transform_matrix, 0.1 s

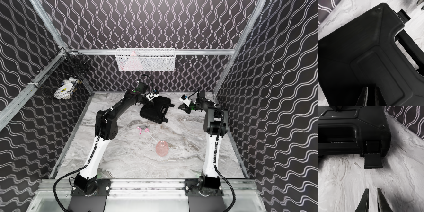R 544 -235 39, 34 78 -52, 91 -41 -1, 12. L 541 -7 80, 35 -47 -81, -83 -56 -3, 12. Camera -56 -62 799, 63 0 -78, 0 -100 0
right matrix: 0.220 0.913 0.342 0.544 0.476 -0.407 0.780 -0.235 0.852 -0.009 -0.524 0.039; gripper: 0.012
left matrix: 0.440 -0.828 0.346 0.541 -0.680 -0.559 -0.473 -0.007 0.586 -0.027 -0.810 0.080; gripper: 0.012

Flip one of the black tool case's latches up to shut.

right matrix: 0.217 0.921 0.324 0.540 0.465 -0.390 0.795 -0.227 0.858 -0.022 -0.513 0.040
left matrix: 0.442 -0.831 0.336 0.540 -0.680 -0.555 -0.479 -0.005 0.585 -0.016 -0.811 0.076
